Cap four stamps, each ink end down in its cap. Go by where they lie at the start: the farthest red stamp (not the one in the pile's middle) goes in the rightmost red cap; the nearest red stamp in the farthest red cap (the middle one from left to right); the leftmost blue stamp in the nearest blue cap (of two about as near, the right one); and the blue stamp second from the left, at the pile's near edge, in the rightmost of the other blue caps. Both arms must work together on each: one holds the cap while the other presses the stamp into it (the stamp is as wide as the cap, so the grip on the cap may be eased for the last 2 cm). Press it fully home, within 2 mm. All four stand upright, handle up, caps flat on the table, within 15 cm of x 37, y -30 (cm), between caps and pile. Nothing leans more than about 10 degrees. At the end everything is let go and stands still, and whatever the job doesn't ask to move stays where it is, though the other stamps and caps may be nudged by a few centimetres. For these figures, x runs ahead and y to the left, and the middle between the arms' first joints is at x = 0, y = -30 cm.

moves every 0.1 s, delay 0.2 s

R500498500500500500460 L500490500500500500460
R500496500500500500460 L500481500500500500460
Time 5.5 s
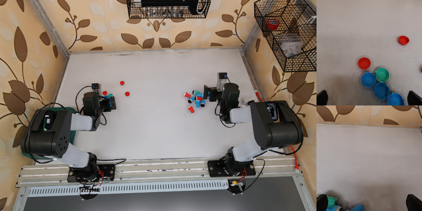C559 R569689394496538592600499505103 L424702384496551586600498506102

R499494499499498500478 L501471502501502500460
R498492499499497500500 L503464506502504500480
R492491496493485499500 L511477516500518500490
R485492493488473498500 L519491523499531501500
R476494487481458495500 L528501534499547502500
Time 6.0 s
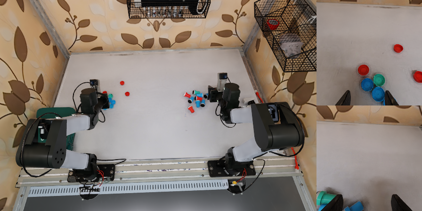C559 R569690393494541591600499508064 L426692386500549587600497502044

R466500479475446492500 L539503539500560502500
R458509470470438488500 L547497541503569500500
R455516461468435485500 L551493538505574499500
R456524452468434481500 L551494530504574497500
R458524444469434478500 L549499521502573496500
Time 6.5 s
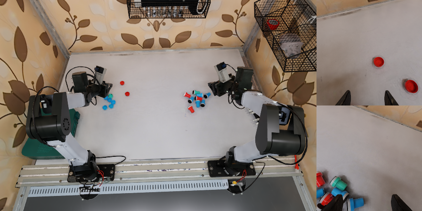C559 R563683394457566562576490564064 L436692411555551566577500436044

R460519441474434475500 L538510503498559495500
R465513442478435473500 L529519487494547495500
R473511443484437469500 L518528475492531494500
R480509447488438467500 L511533469491519494500
R485508450494439466500 L507524470492510494500
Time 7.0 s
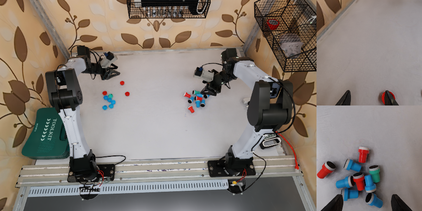C559 R550687384456589515513490599064 L444696424581551528529506405044

R488506456498440466500 L505514481495506494500
R493507462502446469500 L505507487496504494500
R496507469504452473500 L505505489496503495500
R502516477503467481500 L505504490495502495500
R505524481501480487500 L504504491495502495500
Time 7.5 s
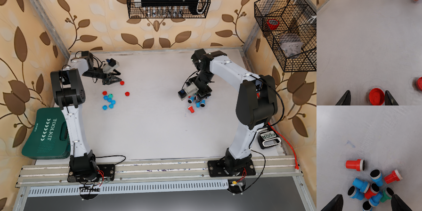C559 R541689373489599501441493580064 L446701419584550520522504402044

R505523488500490492500 L504504491495501495500
R502518493500495496500 L504503491495501495500
R499509495500497498500 L504503491495501495500
R500506493498498498500 L504503492495501495500
R502503492497498498500 L504503492495501495500
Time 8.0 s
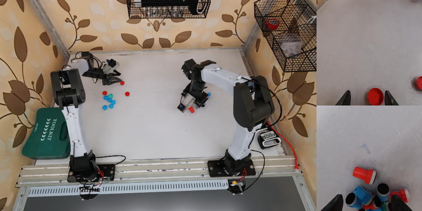C559 R541697370498600503429497570064 L446702419584550520521504402044

R502502490496498498500 L504503492495501495500
R503502489496498498500 L504503492495501495500
R503502488495498498500 L504503492495501495500
R503502488495498497500 L504503492495501496500
R503502487495498497500 L503502494496501497500
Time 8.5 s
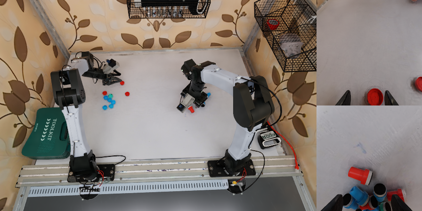C559 R541697371498600505428495570064 L446702418585549519521502402044

R503502487495498497500 L502501496
R503502487495499498500 L501500498
R503502487495499498500
R503502487495499498500
R503502487495499498500
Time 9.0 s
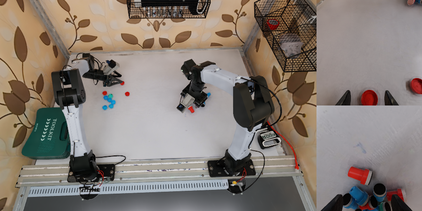C559 R541697371498600505428495569064 L447702417586548517521498402044

R503502487495499498500
R503501488495499498500
R503500490496499498500
R502500493497499499500
R502500495 L500498501
R502500495 L500498501
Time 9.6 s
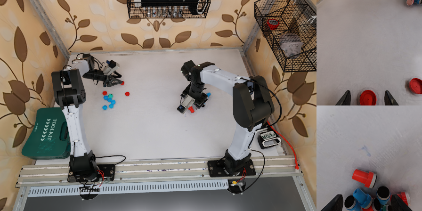C559 R541698369499600502428498569064 L447703416586547517520498402044

R502500495
R501502495 L499501501
R501504496 L499503500
R501510496498498499500 L499510500
R500516498 L499516499
R499520499 L499521499
R499523501 L498525499
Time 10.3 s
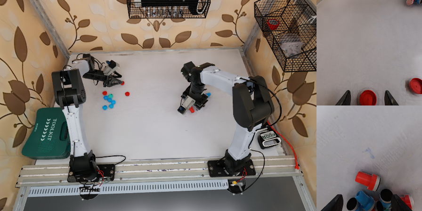C559 R542700368500600501427500569064 L447705416587547516520498402044

R499524502 L498523500
R498524503 L498521500
R498522504 L498511500
R498521504 L498505500
R498513503 L498503499
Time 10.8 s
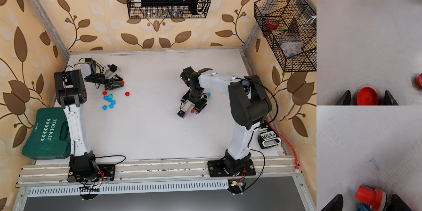C559 R542707367500600500427500568064 L448710416587546516520498402044

R498506503 L498502499
R499503502 L497502499
R499502502 L497502499
R499502502 L498502499
R499502502 L498502499
R499502502 L498502499
R499502502 L497502499
R499502502 L498502499
R499502502 L497502499
R499502502 L498502499
R499502502 L498502499
R499502502 L498502499
R499502502 L498502499
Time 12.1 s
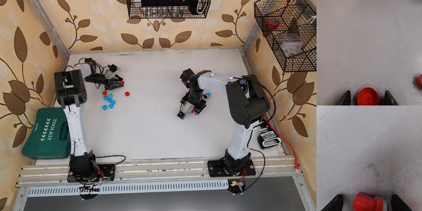C559 R542709368500600500426500568064 L448710416587546516520498402044

R499502501 L498502499
L498502499
L498502499
L498502499
L498502499
L497502499
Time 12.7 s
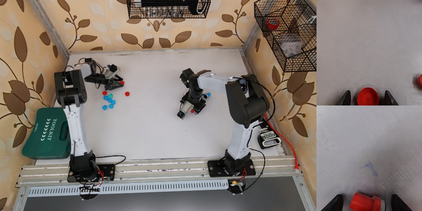C559 R542709368500600501426500568064 L448710416587546517520498402044

L497502499
L497502499
L498502499
L497502499
R500502499500500500478 L497502499
R500502499500500500478 L495502499
R502502498499500500482 L495502498499499502482
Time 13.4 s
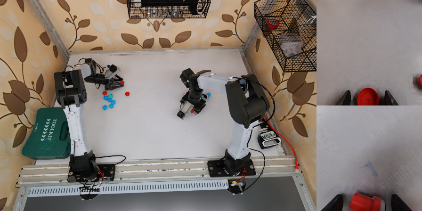C559 R541709368500600501426499567054 L448710416588545517520499402044

R501502497499500500493 L495502498499499502482
R501502497499500500489 L495502498499499502483
R501502497499500500489 L496502498499500503492
R501502497499500500490 L496502497498500503495
R501502497 L496502497498500503495
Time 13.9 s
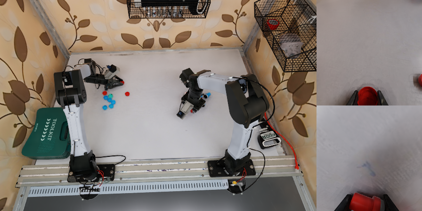C559 R541709369500600501426499567040 L447710417588545517520500402024

R501502497 L496502498498499503495
R502496497 L496502497498499503505
R501491497 L496502498498499503500
R501486498499509500490 L496495498498499503500
R500481498499518500490 L496489498498499503500
R499481498499536500490 L496471498498499503500
R498483499500550500490 L496454499
R498486498500561500490 L500451496501500502500
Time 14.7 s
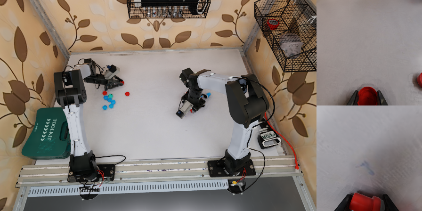C559 R541708369500600501435499576040 L447710415587546517520498402024

R498487499500567500490 L504452495503501500500
R497487500500571500490 L517465474503503500500
R497487501500573500490 L529480455501506499500
R497488501500574500490 L540488439501508499500
R497489501500574500490 L548486439505509500500
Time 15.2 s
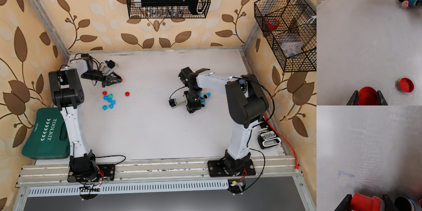C559 R539707368501600501505499600040 L449700407587548514519494402024

R496489501500575500490 L549483440508509499500
R496489502501575500490 L547482443509508499500
R496491502501567500490 L544488448509507499500
R496493503501560500490 L543495449508507499500
R497499503502543501490 L535506464507505498500
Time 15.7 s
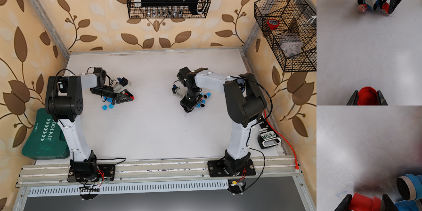C559 R537708368502600499579499561040 L469699376588548501505492400024

R497503504502529501490 L527514479507503498500
R497502504503516501490 L516515499507500498500
R498501503502509501490 L509513509507498498500
R499499503502505501517 L506512513506498498500
R499497503502504501517 L505515510504499498500
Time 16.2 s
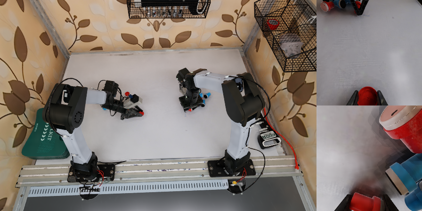C559 R536709368503600498595498530040 L478705363587549497499495400024

R498494503502503501514 L505514507503500498500
R497491502 L504512507503500498500
R497484502 L504505506503500498500
R497478502 L503504504
R498460503 L502501502
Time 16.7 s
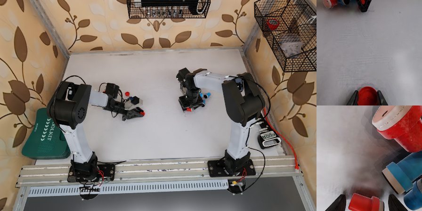C559 R536709368503600499596498528056 L479710364589546499500498400024

R498443503 L502499502
R499439502501497501500 L502498502
R501443498500492501500 L502497502
R503458494494476498500 L502497502
R504471492490462495500 L502497502
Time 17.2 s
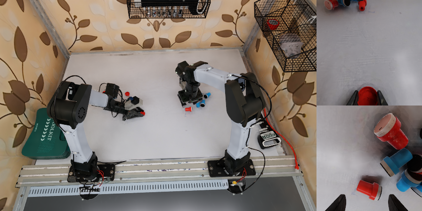C559 R534698371502600499596498530056 L479710365589546499500498400024

R504480493487448491500 L502497502
R506489491485440487500 L502497502
R508490491485435483500 L502497502
R510487493487433482500 L501497502
R510490495491439482487 L501497503
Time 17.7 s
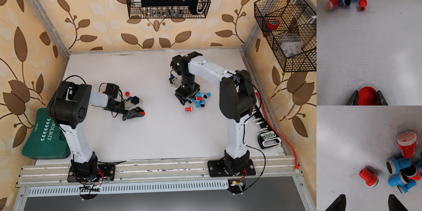C559 R533694370515598490564498577056 L479710365589546499500498400024

R510495496494446483487 L501497503
R509504496496463487492 L501497503
R508512497497477491500 L501497502
R507509501499488495500 L501497502
R505503503501494497500 L501497503
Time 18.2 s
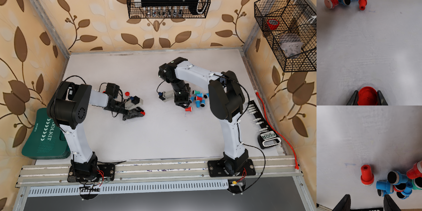C559 R534697368535594497509500600044 L479710364588547499500497400024

R503495504502496498500 L501497502
R503492502502498499500 L501497502
R504492501 L501497502
R504492500 L501497502
R504491499 L501497502
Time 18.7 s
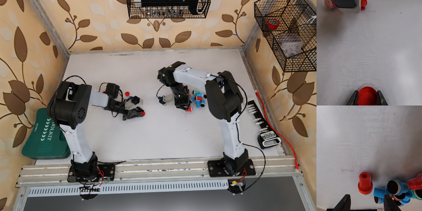C559 R534700369536593499505499600044 L479710364588547499500497400024

R505491499 L501497502
R505491499 L501498502
R505491499 L501498502
R505491498 L501498502
R505491499 L501498502
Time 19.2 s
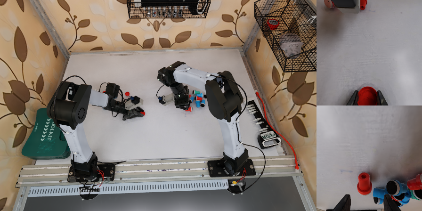C559 R534700369536593499505499600044 L479710365588548499500497400024

R504492498 L501498502
R504492498 L501498501
R504492498 L500498501
R504492498
R504492498
R504492498
R504492498
R503493498
R501493499
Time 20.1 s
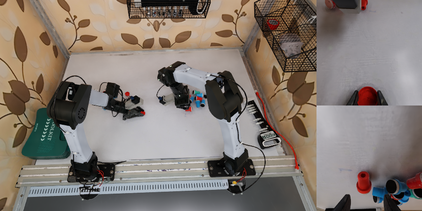C559 R535700369537593499504499600044 L480709365588548499500498400024

R501494499
R500494500
R500494500
R500494500
R500494500
R500494500
R500494500
R500494500
R500495500
R500498500
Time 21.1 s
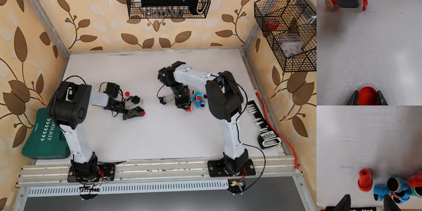C559 R535698368538593499504499600044 L480709365588547499500498400024

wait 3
R500502499
R501505499
R502511498500499500500
R501516498
R499519501
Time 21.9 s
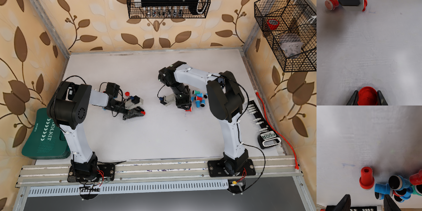C559 R537700367539592498504501600044 L480709365588547499500498400024

R496520505503499502500
R494521508504499502500
R494523508504499502500
R495523506503500502500
R495521505
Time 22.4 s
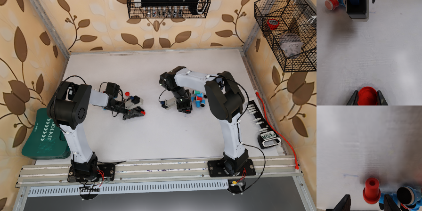C559 R537705366539592499503500600044 L480709365588547499500498400024

R495514505
R496509505
R497508504
R497507503
R497507503
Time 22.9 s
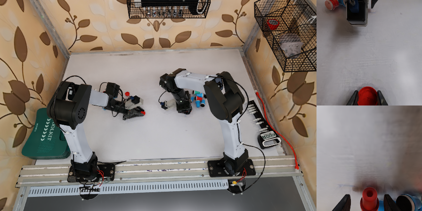C559 R537707367538593500503498600044 L480709365588547499500498400024

R497507503
R497507503
R497507503
R497507503
R497507503
R497505502
R498502502
R498501502
R498501502
R498501502
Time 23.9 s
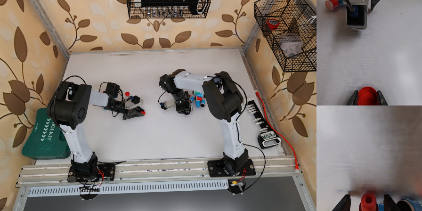C559 R536708367538593500503498600044 L480709365588547499500498400024

R498501502
R498501502
R498501501
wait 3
R499501500499500500480
R499501500499500500480
R500501499499500500489
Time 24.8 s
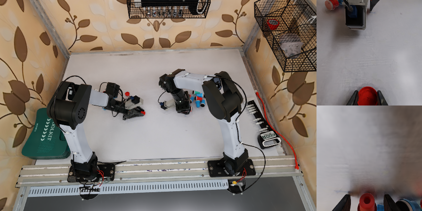C559 R536708368538593501503498600035 L480709365588547499500498400024

R501501498
R501501498
R501501498
R501501498499500500491
R501501498499500500491
R501501498499500500495
R501501498
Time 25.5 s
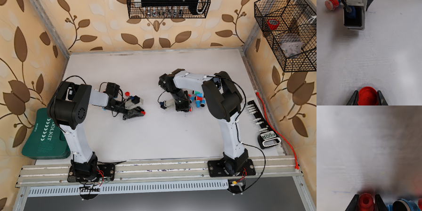C559 R536708368538593501503498600018 L480709365588547499500498400024

R501500498
R501500498
R501501498499500500492
R501500498499500500492
R501500498499500500492
R501500498
R501500498
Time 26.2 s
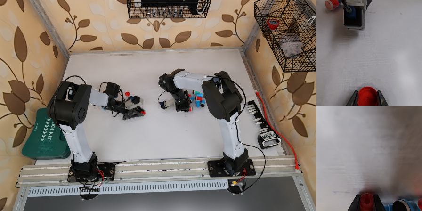C559 R536708368538593501503498600017 L480709365588547499500498400024

R501497498
R501493498
R500477498500500507490
R500461498500500514490
R498443499501500521490
R498431499502500524490
R484439497502500532490
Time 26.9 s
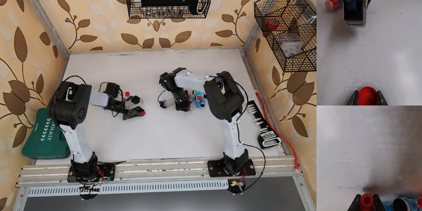C559 R535703368529596500503499600017 L480709365588547499500498400024

R469453495502499538490
R449471492502499552490
R434483493504500564490
R421487496506501574490
R413480505510502581490
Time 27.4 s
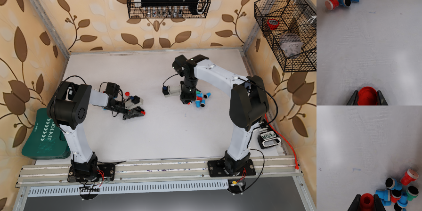C559 R525691363475597498507504600017 L480709365588547499500498400024

R406470513514503583490
R405460517517503584490
R408455519518503575490
R410458513517502568490
R423475506513500555490
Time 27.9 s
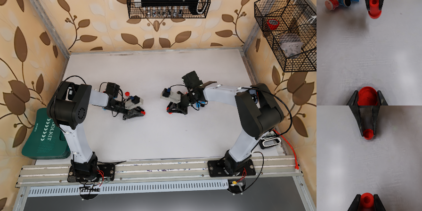C559 R504695362422563504512508599017 L480709365588547499500498400024

R436486501511500545490
R451484500511499536490
R464480501511499529490
R478472503511500522490
R488464507511501517490
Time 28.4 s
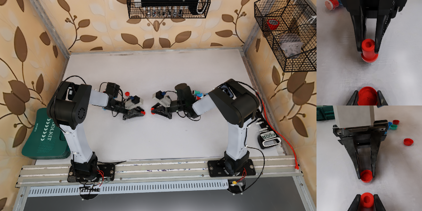C559 R485702361406533506510510599017 L480709365588547499500498400024

R493464508510501513490
R495473504507500509490
R497479502506500507490
R497481502505499506490
R498482502505499506490
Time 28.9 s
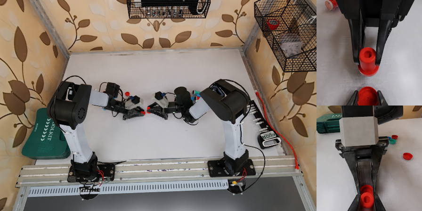C559 R484698363403524509511506599017 L480709365588547499500498400024

R498483501505499506490
R498483502505500505490
R498483502505500505490
R498484502505500505490
R498484502505500505490
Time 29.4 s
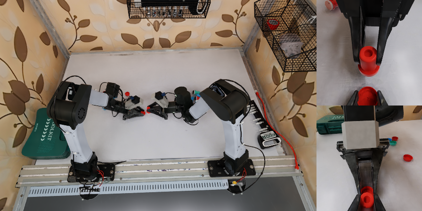C559 R483697363403524508510506599017 L480709365588547499500498400024

R498484502505500505490
R498484502505500505490
R498484502505500505490
R498485502504500504490
R499488501503500504490
R499491501502500503490
R499492500
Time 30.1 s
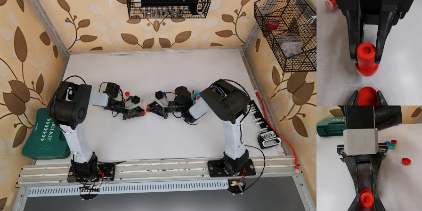C559 R483695363403521509510504599017 L480709365588547499500498400024

R500494500
R500495500
R500495500
R500496500
R500496500
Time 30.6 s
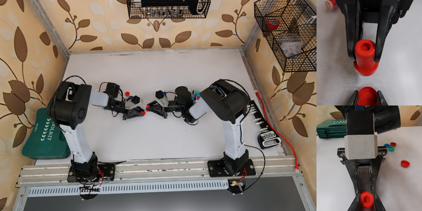C559 R483694363402519509510503599017 L480709365588547499500498400024

R500496500
R500496500
R500496500
R500496500
R500497500
R500497500
R500497500
R500497500
R500497500
R500497500
R500497500
R500497500
R497497500
R494497500
R488501500
R483505500502500501490 L500499500
R485511503 L500500500
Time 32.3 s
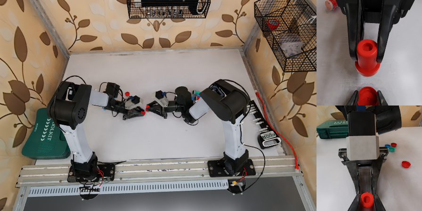C559 R482694362402519508509504600017 L480709365588547499500498400024

R490519506
R496519507501503499490
R498513507501503500490
R497505507502502500490
R497505506
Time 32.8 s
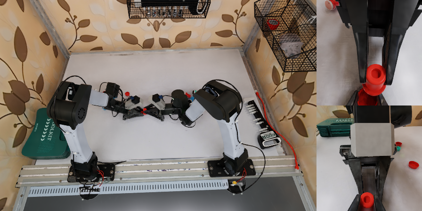C559 R479698361402518507508503600017 L480709365588547499500498400024

R498505506
R498506505
R498506505
R498506505
R498506505
R498506505
R498506505
R498506504
R499504503
R499502501
